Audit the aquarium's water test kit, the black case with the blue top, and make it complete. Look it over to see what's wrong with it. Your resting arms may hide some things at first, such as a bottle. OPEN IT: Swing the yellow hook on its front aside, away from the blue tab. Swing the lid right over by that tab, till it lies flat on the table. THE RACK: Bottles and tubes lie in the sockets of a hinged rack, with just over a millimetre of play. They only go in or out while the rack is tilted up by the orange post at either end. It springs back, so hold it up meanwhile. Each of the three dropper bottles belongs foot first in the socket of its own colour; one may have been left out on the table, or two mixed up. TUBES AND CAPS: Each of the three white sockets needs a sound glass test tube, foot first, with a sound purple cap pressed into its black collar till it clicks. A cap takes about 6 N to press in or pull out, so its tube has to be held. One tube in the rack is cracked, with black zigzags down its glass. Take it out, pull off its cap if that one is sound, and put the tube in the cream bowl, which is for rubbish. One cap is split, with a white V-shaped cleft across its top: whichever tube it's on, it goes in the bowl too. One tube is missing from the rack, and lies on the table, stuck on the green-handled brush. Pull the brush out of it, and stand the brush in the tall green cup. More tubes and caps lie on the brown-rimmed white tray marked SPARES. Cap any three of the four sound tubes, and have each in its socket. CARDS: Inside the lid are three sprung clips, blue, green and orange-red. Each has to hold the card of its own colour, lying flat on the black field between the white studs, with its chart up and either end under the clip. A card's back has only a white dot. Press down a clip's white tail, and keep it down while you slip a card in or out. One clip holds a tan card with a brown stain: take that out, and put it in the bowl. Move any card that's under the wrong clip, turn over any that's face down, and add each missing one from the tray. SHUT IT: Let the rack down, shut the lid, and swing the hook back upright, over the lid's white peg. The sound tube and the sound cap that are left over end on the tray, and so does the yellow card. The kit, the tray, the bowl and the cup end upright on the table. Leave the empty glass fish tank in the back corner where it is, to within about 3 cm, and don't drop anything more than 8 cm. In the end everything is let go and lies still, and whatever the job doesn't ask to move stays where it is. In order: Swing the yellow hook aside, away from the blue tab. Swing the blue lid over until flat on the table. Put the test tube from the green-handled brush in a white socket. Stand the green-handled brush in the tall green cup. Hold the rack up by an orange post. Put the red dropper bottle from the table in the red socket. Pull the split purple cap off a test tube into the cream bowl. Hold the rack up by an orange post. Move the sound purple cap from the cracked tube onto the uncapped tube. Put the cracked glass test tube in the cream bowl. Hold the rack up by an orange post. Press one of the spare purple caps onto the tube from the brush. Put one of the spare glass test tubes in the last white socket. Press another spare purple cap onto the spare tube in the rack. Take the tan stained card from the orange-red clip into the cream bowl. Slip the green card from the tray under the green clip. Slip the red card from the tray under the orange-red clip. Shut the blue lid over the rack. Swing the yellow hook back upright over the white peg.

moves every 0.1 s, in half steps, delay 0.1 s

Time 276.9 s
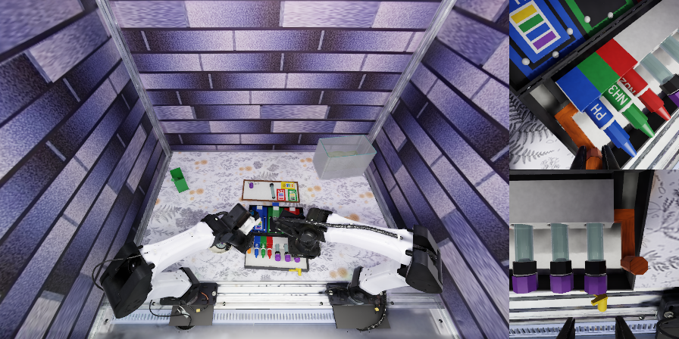C550 R542695313498600496600502493031 L499702326544589507572469438014

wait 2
R499508502
R500518500501498498500
R502532501
R502546501504496497500
R502544501
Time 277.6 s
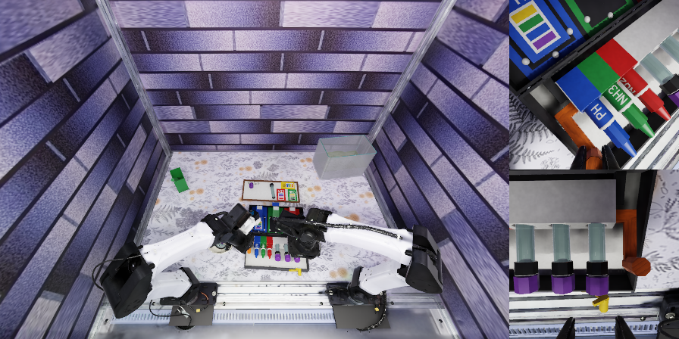C550 R542696313498600496600502493031 L499702326544589507572469438014

R498542504
R496536507
R499536506
R500530504
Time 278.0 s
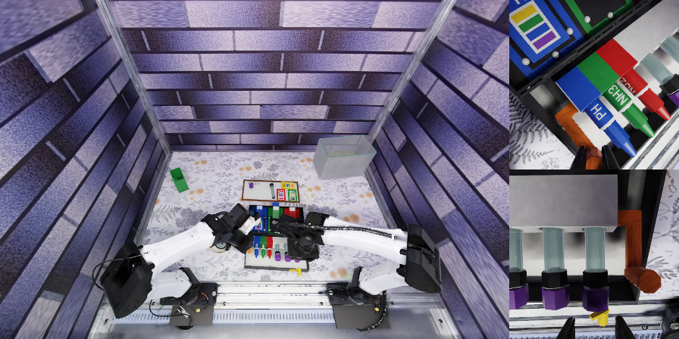C550 R542701313498600496600501493031 L499702326544589507572469438014

R500530504
R500530504
R503534504
R503532504
